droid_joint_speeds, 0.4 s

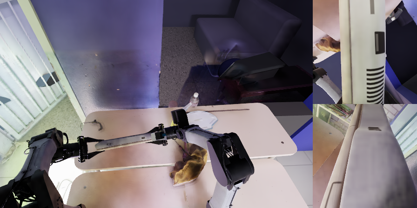R joints 18 103 59 -3 -68 -78, 323 8 115, -4 96 -27, 84 18 51, 36. L joints 23 83 58 -73 70 -48, 264 203 160, 33 -88 -34, 85 12 52, 40. Camera -92 -4 800, 68 -5 -73, -5 -100 2

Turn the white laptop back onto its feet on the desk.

[-0.08, -0.07, 0.08, -0.30, 0.02, 0.51, 0.69, -0.18, 0.22, 0.37, -0.11, -0.05, -0.69, 0.65]
